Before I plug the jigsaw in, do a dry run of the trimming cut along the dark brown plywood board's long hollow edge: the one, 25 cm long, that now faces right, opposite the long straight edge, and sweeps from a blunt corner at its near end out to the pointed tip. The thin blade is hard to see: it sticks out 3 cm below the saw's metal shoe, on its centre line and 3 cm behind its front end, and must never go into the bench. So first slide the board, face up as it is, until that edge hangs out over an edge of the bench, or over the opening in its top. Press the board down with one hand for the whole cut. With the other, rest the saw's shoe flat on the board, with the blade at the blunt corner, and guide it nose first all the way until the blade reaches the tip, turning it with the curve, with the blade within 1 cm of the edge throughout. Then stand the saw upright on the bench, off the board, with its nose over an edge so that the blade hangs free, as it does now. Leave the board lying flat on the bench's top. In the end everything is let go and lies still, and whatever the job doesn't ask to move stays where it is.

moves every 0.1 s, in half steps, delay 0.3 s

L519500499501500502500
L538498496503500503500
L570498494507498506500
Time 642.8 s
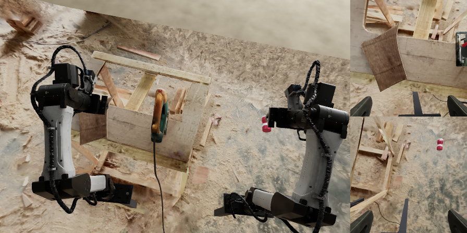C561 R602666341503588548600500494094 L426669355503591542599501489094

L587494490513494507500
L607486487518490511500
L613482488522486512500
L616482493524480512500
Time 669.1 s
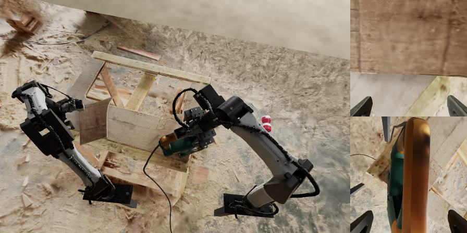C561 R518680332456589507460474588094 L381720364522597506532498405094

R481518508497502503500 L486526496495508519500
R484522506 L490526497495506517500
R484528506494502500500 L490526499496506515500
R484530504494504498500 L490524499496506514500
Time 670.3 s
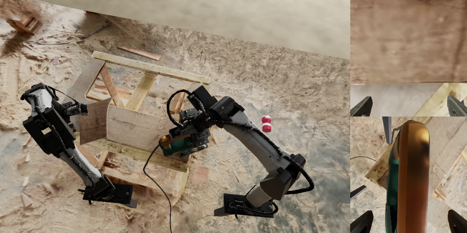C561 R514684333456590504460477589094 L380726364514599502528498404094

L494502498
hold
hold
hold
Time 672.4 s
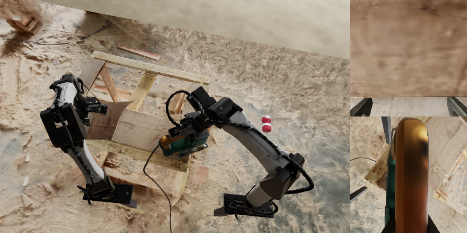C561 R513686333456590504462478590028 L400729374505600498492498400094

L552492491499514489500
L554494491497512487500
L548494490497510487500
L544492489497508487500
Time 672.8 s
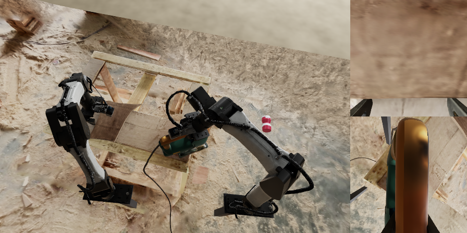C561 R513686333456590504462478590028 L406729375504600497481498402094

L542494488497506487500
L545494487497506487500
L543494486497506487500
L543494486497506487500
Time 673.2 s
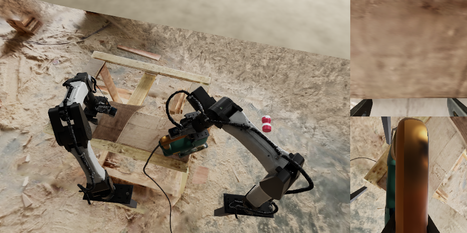C561 R513686333456590503462478590028 L410729375503600497476498403094

L541494486497506487500
L537494487495504486500
L534494488495502486500
L530492487495502486500
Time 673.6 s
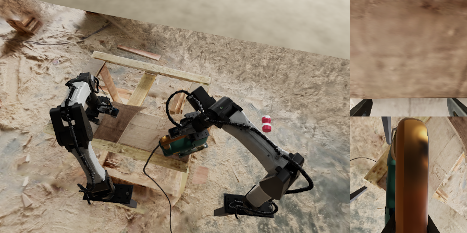C561 R513686333456590503461478589028 L412729375503600497474498404094

L528492487495500486500
L526492486495500486500
L526492486495500486500
L526492486495500486500
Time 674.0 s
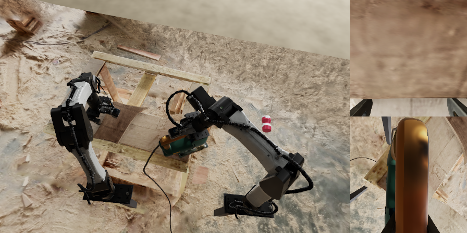C561 R513686333456590503461478589028 L413729375503600497472498404094

L522494487497500489500
L513494491498500493500
L506494493
L502494494
L499496496
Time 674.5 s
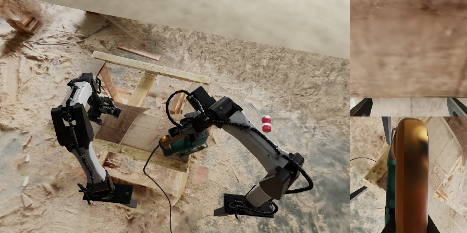C561 R513686333456590503461478589028 L416729374508600496472498404094

L497496497
L496498501
L495498503
L495498503
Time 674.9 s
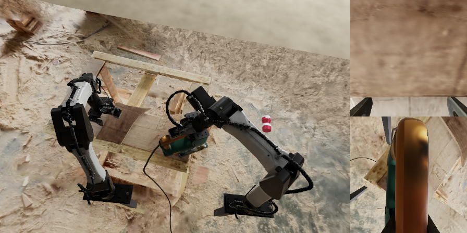C561 R513686333456590503461478589028 L417729373510599495472498404094

L495500503
L495498503
L495498503
L495500503
R501488498 L495498503
R501480496502500501490 L495500503
R502462494503502503490 L501500502
R504446493505506503490 L508502502501504502500
R505428489505508503490 L525502500501508502500
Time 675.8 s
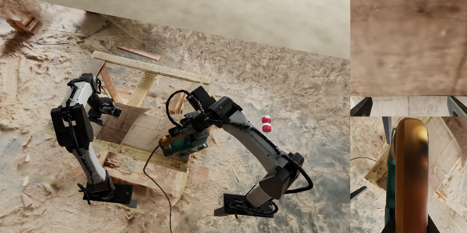C561 R513686333456590503460478589028 L417728373510599495472498404094

R508410486507510506490 L538502498500512500500
R513396474510508509490 L553504493500514500500
R514384469513506514490 L563506490500516500500
R511388451518496519490 L571508483499516498500
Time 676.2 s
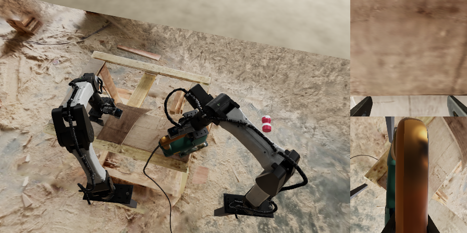C561 R513685334459591500456480588028 L420728373509599495469498405094

R501394440520486526490 L575510482499516498500
R496404429521478530490 L573510482499510498500
R501406416522474535490 L573510480501506496500
R513408404520472534490 L572510478
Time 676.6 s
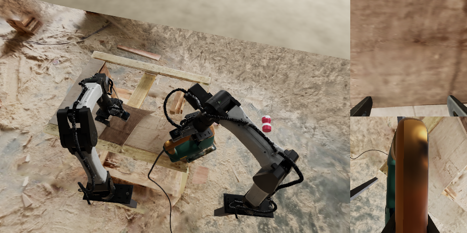C561 R517683329467594495454489588028 L428727371507600494460498408094

R519408395518472536490 L572510478502498494500
R518410393516470535490 L573510480503496495500
R516418392513470537490 L573510480503494495500
R515426396510472534490 L576512479503492495500
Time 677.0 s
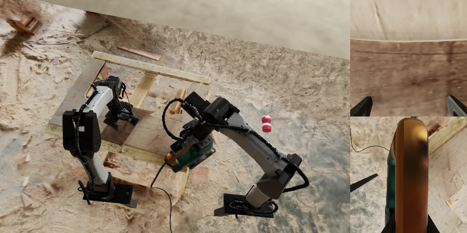C561 R517683319469595490438488578028 L441727365506600492452496412094

R516434401508474533490 L575510480503490495500
R516438407506476531490 L575510480504488493500
R515442413506478531490 L576510479504486493500
R514446415505478530490 L576510479504486493500
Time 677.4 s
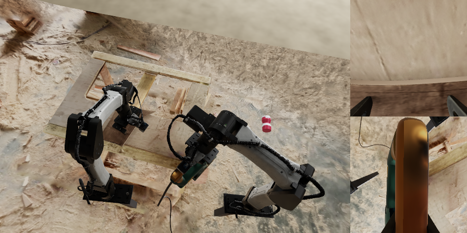C561 R519681305470594485425486564028 L452727359505600492450495414094

R514450415503478530490 L577508483504484493500
R516452415501478529490 L576504485506484491500
R516454415501480529490 L578504485506482491500
R514454421499482529490 L579504483506480491500
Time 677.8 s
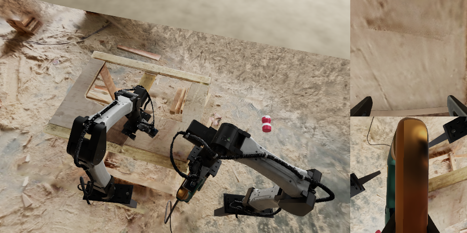C561 R521682293473594480415486551028 L463727352504599491450494414094

R513454427499486529490 L579504483506478491500
R508454444499492529490 L579506481506476491500
R505454456497496528490 L579504481506474491500
R501452471497502528490 L581504482506470491500
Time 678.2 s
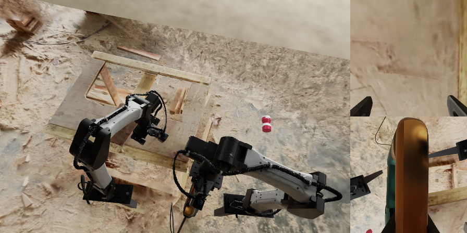C561 R523683282477594476408487536028 L474727347503600491453494412094

R499450481499506529490 L581504482504466491500
R498450483499508529490 L580504486504464491500
R498450483499508529490 L579504492507464489500
R498450483499508529490 L574504501507466489500
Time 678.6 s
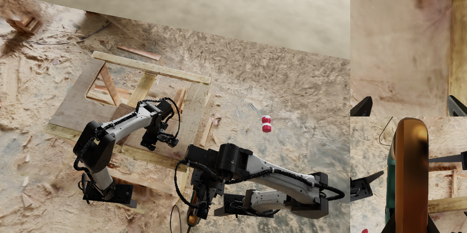C561 R524683277479594474406487531028 L484727340503600492459494409094

R498450485499508529490 L570504508507468489500
R497452487497508528490 L562504516507472489500
R495462488496508524490 L553508520504478491500
R490472491497506518490 L542512521504484493500
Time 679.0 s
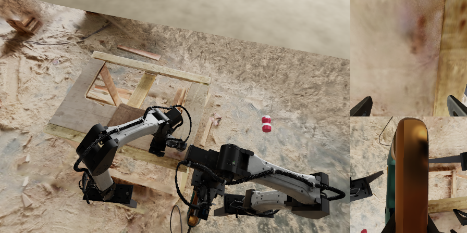C561 R525683277478594474406486530028 L492727334503600493470495405094

R486484496499502512490 L537512524504488493500
R483492502500500508490 L526502526504492491500
R482494506502500509490 L520492528504494491500
R482494506502500507490 L516476527501494480500
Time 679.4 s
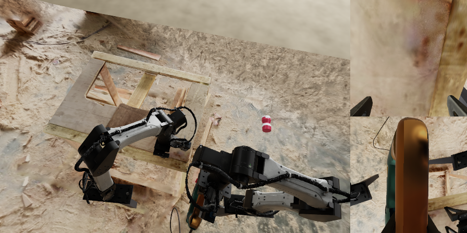C561 R527678275470592474408479534028 L495726333504600494477495403094

R486496505502500507490 L515458522500496469500
R489496503 L516446517495498455500
R493498502 L521444508493502447500
L525454498490506444500
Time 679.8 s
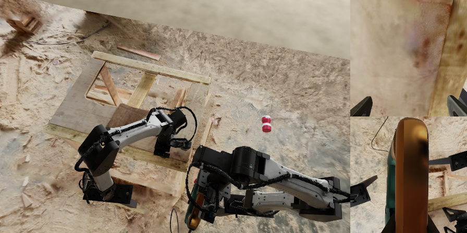C561 R525678275468591474409478534028 L495726333506600494479495402094

L532460498489506441500
L536458503491508440500
L539454508493506440500
L538460512497506450500
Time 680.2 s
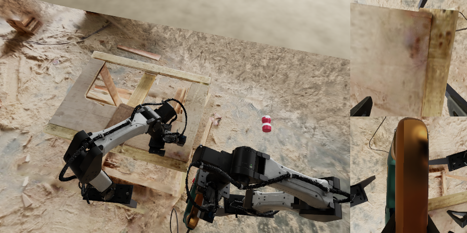C561 R525677275467591474409476534028 L494717332526596489479495402094

L538464512498506454500
L534468513501506457500
L529470514500504459500
L529468516502504461500
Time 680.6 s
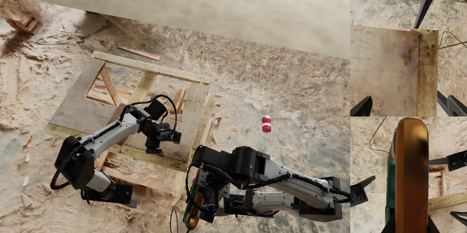C561 R525677275467591474409476534028 L495712330544588483477493403094

L528472520503504466500
L526472519503504466500
L524472519503502466500
L522476518506502470500
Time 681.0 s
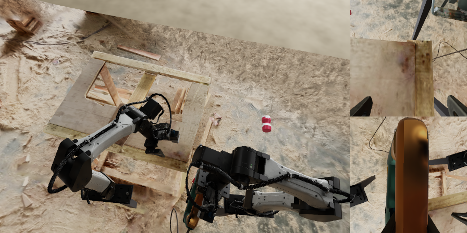C561 R525677275467591474409476534028 L496709329554582480475492403094

L524478521507502475500
L521484522508502479500
L519488523507500481500
L518488525508500484500
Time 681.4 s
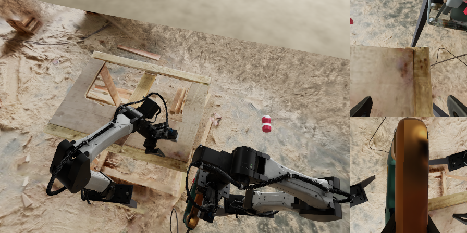C561 R525677275466591474409476534028 L497707328560577478474492404094

L516488525508500484500
L515490522508500486500
L512492516507500489500
L510498511503500495500
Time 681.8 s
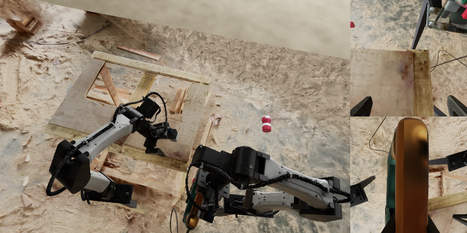C561 R525677275466591474409476534028 L497706329563575478474493404094

L505500505
hold
hold
hold
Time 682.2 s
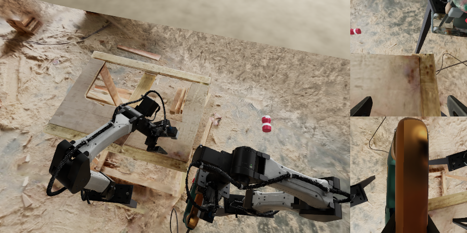C561 R525677275466591474409476534028 L499705331567572480474498404094

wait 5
L486504507499500504500
L472506513500500508500
L448508526503500513500
L429506533505502520500
L440504526506502518500
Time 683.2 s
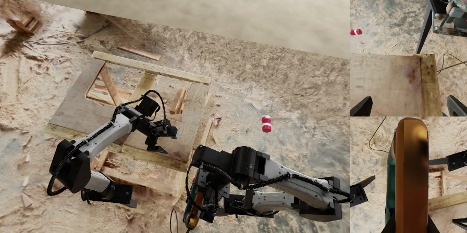C561 R525677275466591474409476534028 L499705332567572481474498404094

L434508522507504522500
L425512520504506526500
L411514531505504530500
L428512521504504526500
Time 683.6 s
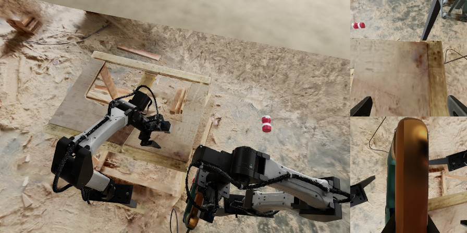C561 R525677275466591474409476534028 L491706338564575483476499403094

L428512514503506528500
L422510515501506527500
L408512528502504532500
L426510516501504527500
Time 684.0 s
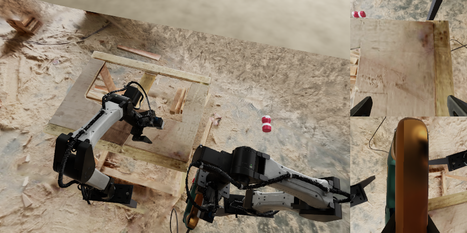C561 R525677275466591474409476534028 L482707343559580486477500403094

L427512512499508527500
L420510514499508529500
L407510525500504531500
L424508513499504527500
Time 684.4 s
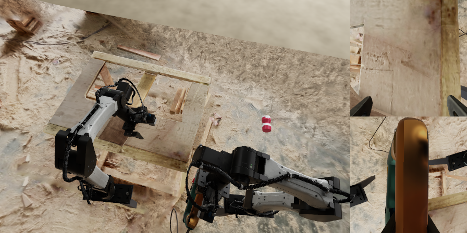C561 R525677275466591474409476534028 L471709349551586489477501403094

L425508509497506528500
L420510512497506528500
L408510521498504532500
L423508509497504528500
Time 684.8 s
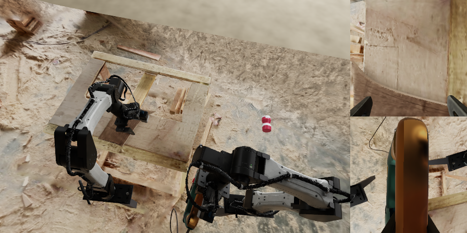C561 R525677275466591474409476534028 L460710355543590492477502403094

L425508509497506528500
L420508512495506528500
L406510521496504530500
L423508509495504528500
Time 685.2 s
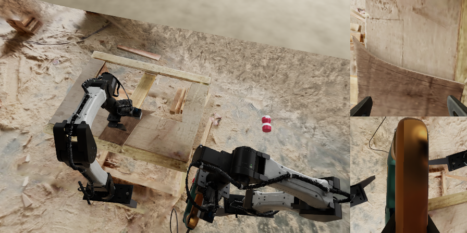C561 R525677275466591474409476534028 L450712360534594495477503403094

L424508507495506528500
L420508512495506528500
L408510519496504530500
L405522516495504528500
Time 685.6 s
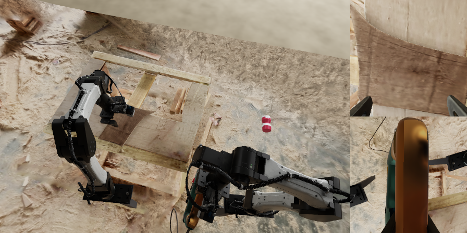C561 R525677275466591474409476534028 L439714366526597497477503403094

L412530512493504525500
L432526509494506521500
L442528510497506518500
L452526508500506515500
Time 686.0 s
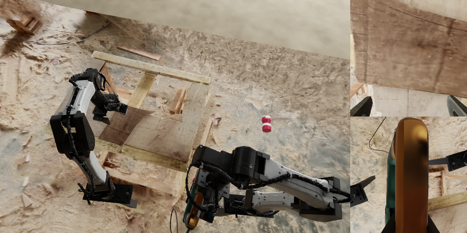C561 R525677275466591474409476534028 L428716370518598498478502403094

L457528507499504512500
L465526501497504512500
L472530495493504511500
L478528490493504511500
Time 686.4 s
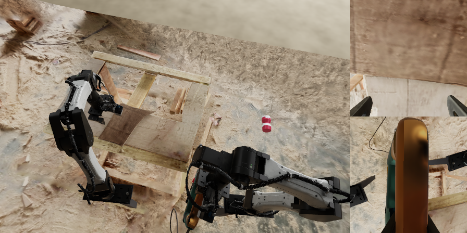C561 R525677275466591474409476534028 L421720372514599498477501403094

L479532486491502510500
L481530485491502510500
L483530485491502510500
L484530483491502510500
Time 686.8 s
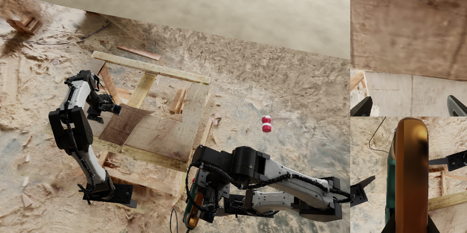C561 R525677275466591474409476534028 L419723374513599500476503403094

L484530483491500510500
L484526483491500510500
L486520484491500510500
L486516484492500508500
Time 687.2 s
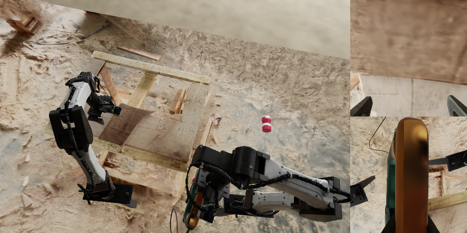C561 R525677275466591474409476534028 L419726374513599500476503403094

L486514482490500508500
L487514480490500508500
L487514480490500508500
L489512480490500508500
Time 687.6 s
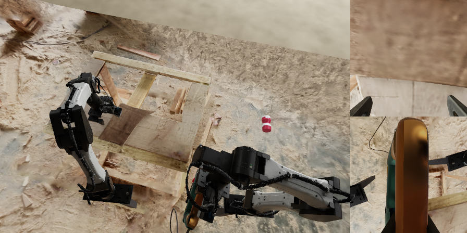C561 R525677275466591474409476534028 L419727374513599500476504403094

L491506487492500506500
L494502490495500503500
L498500491
L500498492
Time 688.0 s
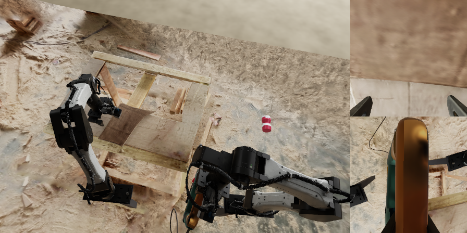C561 R525677275466591474409476534028 L417728373510599498476500403094

L502498492
L504498493
L503498495
L503498497
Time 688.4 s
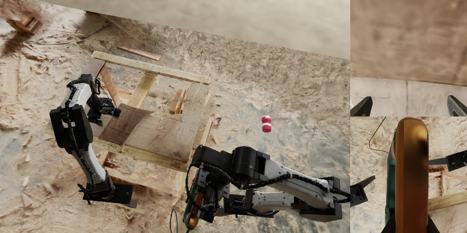C561 R525677275466591474409476534028 L416729373509600497476499403094

hold
hold
hold
hold
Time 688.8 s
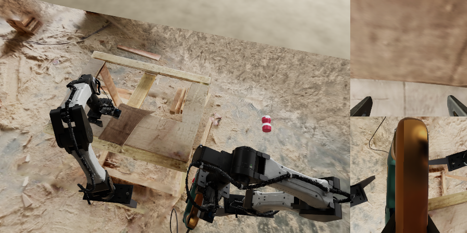C561 R524677275466591474409476534028 L417729372509599496476498403094

L509498498
L516498496
L529496493
L538496489
L558496490500508500500
L571496496502514501500
L583496497502520499500
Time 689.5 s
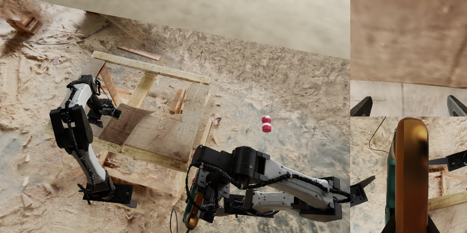C561 R524677275466591474409476534028 L417729371509599496476498403094

L591494493503520497500
L594494489503520497500
L595494486503518495500
L594494481503514495500
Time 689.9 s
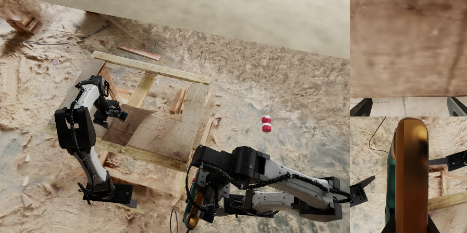C561 R524677275466591474409476534028 L426729369507600494467496406094

L594494479504510493500
L593492475504506493500
L594492473504502491500
L594492471504498491500
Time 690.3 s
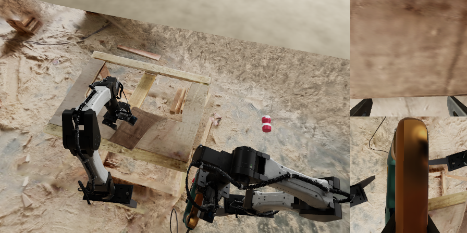C561 R524677275466591474409476534028 L438729366505600492456495410094

L594492471504496491500
L594492471505494489500
L595492469505492489500
L597492470505490489500
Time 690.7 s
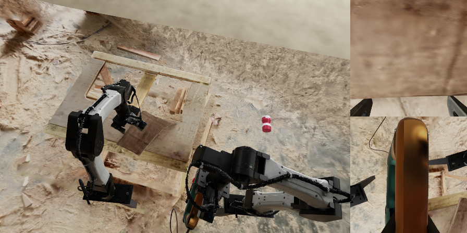C561 R524677275466591474409476534028 L449729361503600491452494412094

L599492470505490489500
L599492468505490487500
L597492468505488487500
L598492466504486485500
